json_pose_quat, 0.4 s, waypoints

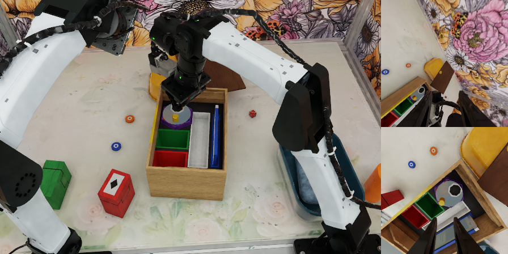R 339 33 169, 14 16 -98, 69 -72 -2, 31. L 394 158 354, 77 -1 -64, 58 -43 70, 46. Camera -240 47 813, 61 -4 -79, -6 -100 0
{"right": {"position": [0.339, 0.033, 0.169], "rotation": [0.049, -0.924, -0.368, -0.092], "gripper": 0.031}, "left": {"position": [0.394, 0.158, 0.354], "rotation": [0.229, 0.766, 0.484, 0.355], "gripper": 0.046}}

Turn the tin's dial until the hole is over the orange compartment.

{"right": {"position": [0.340, 0.043, 0.156], "rotation": [0.039, -0.919, -0.381, -0.095], "gripper": 0.030}, "left": {"position": [0.438, 0.208, 0.261], "rotation": [0.065, 0.823, 0.502, 0.258], "gripper": 0.047}}
